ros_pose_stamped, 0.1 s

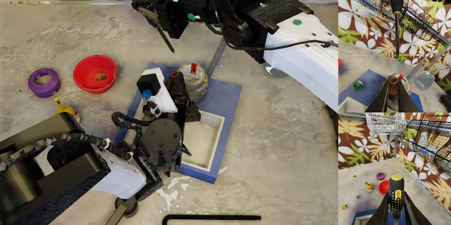R 448 44 289, 46 81 -35, 88 -46 8, 27. L 393 -17 128, 99 -12 3, -12 -90 42, 17. Camera 4 0 696, 48 0 -88, 0 -100 0
right_pose: {position: {x: 0.4482, y: 0.0439, z: 0.2886}, orientation: {x: -0.693, y: -0.444, z: -0.502, w: 0.266}}
right_gripper: {position: 0.0273}
left_pose: {position: {x: 0.3935, y: -0.0165, z: 0.1276}, orientation: {x: 0.687, y: 0.108, z: 0.692, w: 0.195}}
left_gripper: {position: 0.0168}

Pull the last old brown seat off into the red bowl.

right_gripper: {position: 0.0000}
left_pose: {position: {x: 0.3899, y: 0.0118, z: 0.1423}, orientation: {x: 0.726, y: 0.080, z: 0.658, w: 0.181}}
left_gripper: {position: 0.0000}
